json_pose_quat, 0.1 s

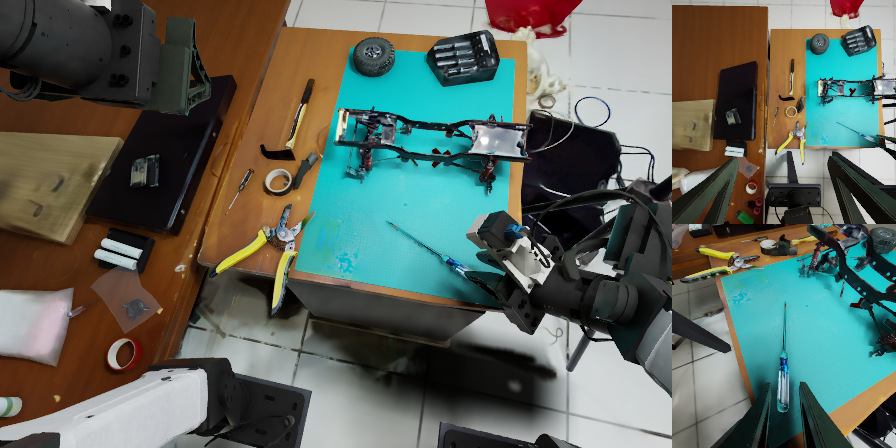R 236 -107 42, 33 67 -66, 90 -43 2, 29. L 271 238 301, 46 2 -89, 2 -100 -1, 92. Camera 62 -2 559, 36 17 -92, 21 -97 -10
{"right": {"position": [0.236, -0.107, 0.042], "rotation": [0.214, -0.768, -0.490, -0.352], "gripper": 0.029}, "left": {"position": [0.271, 0.238, 0.301], "rotation": [0.007, -0.972, -0.010, -0.236], "gripper": 0.092}}

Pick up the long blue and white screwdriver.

{"right": {"position": [0.235, -0.107, 0.026], "rotation": [0.215, -0.779, -0.481, -0.340], "gripper": 0.028}}
